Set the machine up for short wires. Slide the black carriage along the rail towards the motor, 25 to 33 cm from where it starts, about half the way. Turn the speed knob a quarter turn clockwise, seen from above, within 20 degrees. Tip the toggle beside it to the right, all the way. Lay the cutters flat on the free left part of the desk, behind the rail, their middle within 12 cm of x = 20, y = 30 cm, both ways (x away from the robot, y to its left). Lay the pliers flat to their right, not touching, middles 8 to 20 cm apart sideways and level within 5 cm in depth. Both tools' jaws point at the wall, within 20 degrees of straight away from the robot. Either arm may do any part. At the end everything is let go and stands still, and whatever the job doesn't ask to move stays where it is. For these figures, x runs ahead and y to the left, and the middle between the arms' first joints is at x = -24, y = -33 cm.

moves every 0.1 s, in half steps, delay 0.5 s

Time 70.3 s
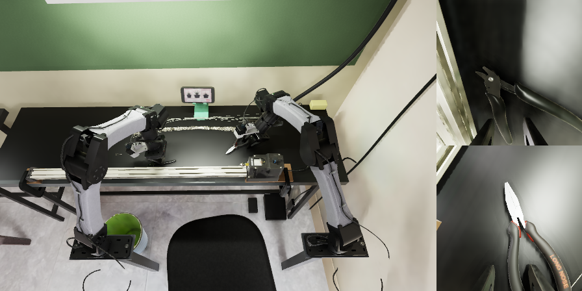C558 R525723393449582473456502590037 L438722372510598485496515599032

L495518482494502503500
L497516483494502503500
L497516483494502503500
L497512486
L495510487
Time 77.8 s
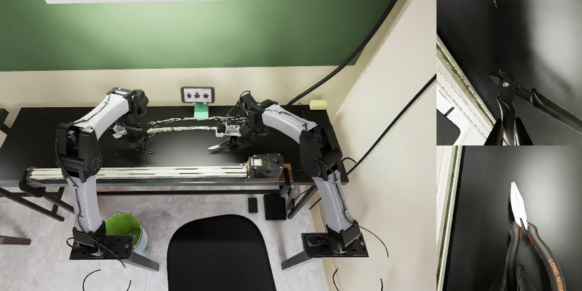C558 R509716386448585487492510599012 L419710378503598479535519592013

R487454520515500511490
R487456520515500511490
R487456520515500511490
R486458517513500509490
R488466516512500508490
R489470515509500508490
R489470515509500508490
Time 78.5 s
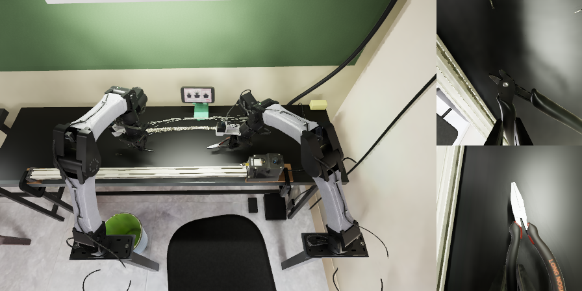C558 R509715387448584488492509599012 L419709379503598481536517592013

R489470515509500508490
R489470515509500508490
R489470515509500508490
R491472513509500508490
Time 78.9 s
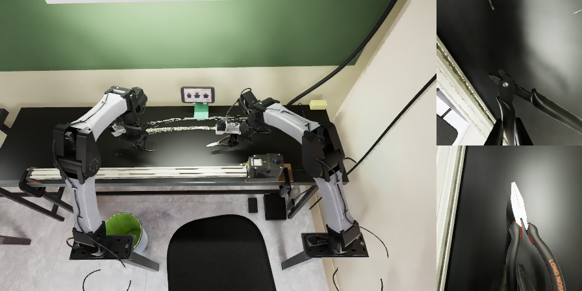C558 R508713387447584490492507599012 L419709379503598481536517592013

R492474512507500507490
R493480507506500505490
R495490506
R496496504
R497496503
R497496503
R496496502501506501490 L492502500497504500490
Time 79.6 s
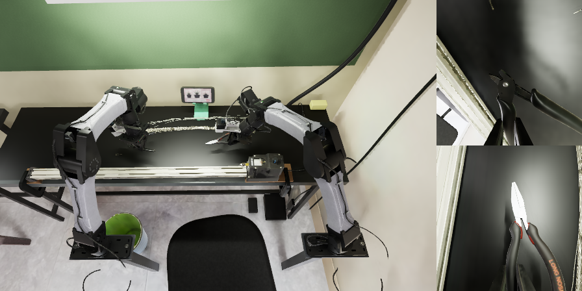C558 R508710389445583492492504600012 L419709379503598481536517592013

R493496502501510501490 L483502501497510500490
R487498499501524501490 L462502503497522500490
R484506493499534499490 L444504505499534501490
R480514492497546497490 L425504507499544501490
R476516499499554499490 L415506506497552503490
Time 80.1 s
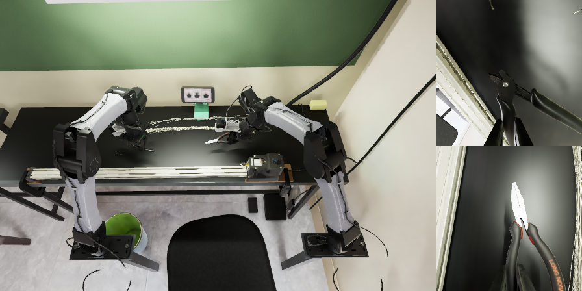C558 R507710389444583493492503600012 L419709379503598481536517592013

R478516506499558499490 L411506505497558503490
R479512513501562499490 L411506505496562502490
R479508519503564500490 L414506504496562502490
R481508518503566500490 L412508506496564502490
